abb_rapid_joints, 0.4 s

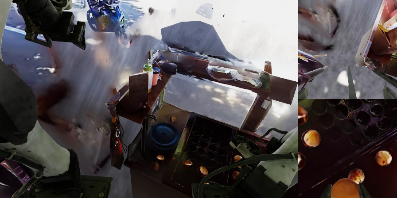R joints -49 125 27 14 -28 -85, 204 -343 -142, 42 24 -88, 60 -80 7, 31. L joints 12 78 100 -84 7 12, 282 268 304, 48 -2 -88, -4 -100 1, 92. Camera -177 16 548, 73 3 -69, 6 -100 3
T_ROB_R: MoveAbsJ [-48.9,124.9,26.7,14.1,-27.6,-85.2], vmax, fine, tool0;
T_ROB_R: g_MoveTo 30.8;
T_ROB_L: MoveAbsJ [11.7,78.3,99.5,-84.0,7.2,12.3], vmax, fine, tool0;
T_ROB_L: g_MoveTo 91.8;

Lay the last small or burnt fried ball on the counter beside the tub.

T_ROB_R: MoveAbsJ [-21.3,128.6,33.6,20.1,-22.1,-59.0], vmax, fine, tool0;
T_ROB_R: g_MoveTo 30.0;
